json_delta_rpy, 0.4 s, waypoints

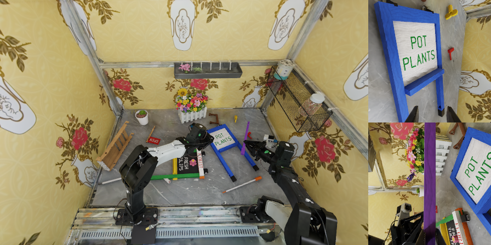R 304 -263 195, 79 57 -24, -13 -23 -97, 10. L 355 -83 155, 50 -65 -58, 12 -61 79, 31. Camera -140 64 889, 65 0 -76, -1 -100 -1

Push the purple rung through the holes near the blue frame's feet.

{"right": {"position": {"x": 8.3, "y": 36.8, "z": 34.2}, "rotation": {"roll": 10.7, "pitch": -2.8, "yaw": 6.1}, "grip": 0.00}, "left": {"position": {"x": 38.2, "y": -100.4, "z": 62.4}, "rotation": {"roll": -34.6, "pitch": -2.2, "yaw": -12.7}, "grip": 0.39}}
